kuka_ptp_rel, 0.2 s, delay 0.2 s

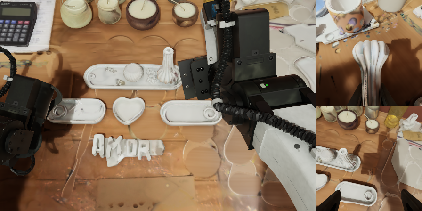R joints 11 74 54 -24 4 -6, 366 -162 169, 71 7 -70, 21 -97 12, 90. L joints -14 83 37 -27 -45 -66, 278 271 58, 38 63 -68, 86 -52 0, 25. Camera 43 -66 625, 46 1 -89, 1 -100 0

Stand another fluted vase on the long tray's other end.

R: PTP_REL {A1 -0.38, A2 -0.80, A3 -0.28, A4 -0.59, A5 0.26, A6 -0.13}
R: GRIP(90.7)
L: PTP_REL {A1 0.34, A2 -0.19, A3 -0.05, A4 0.14, A5 0.08, A6 0.13}
L: GRIP(8.2)
